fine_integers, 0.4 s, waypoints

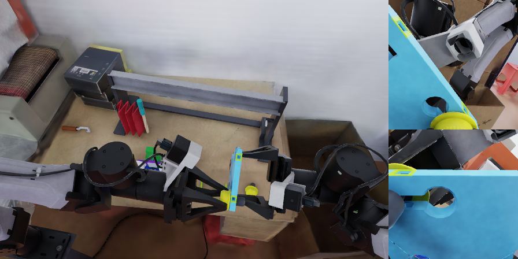R 161 -90 239, -3 100 -1, 77 3 63, 81. L 104 -59 259, -1 -100 1, -94 2 35, 29. Camera -49 -39 673, 57 10 -81, 17 -99 0
16111,-8987,23858,-7765,-17048,-16714,8076,10396,-5878,25903,13369,-9447,9409,2904

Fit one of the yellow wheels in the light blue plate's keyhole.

16110,-8960,23771,-7750,-17085,-16711,6630,10301,-5912,25582,13430,-9500,9298,1855
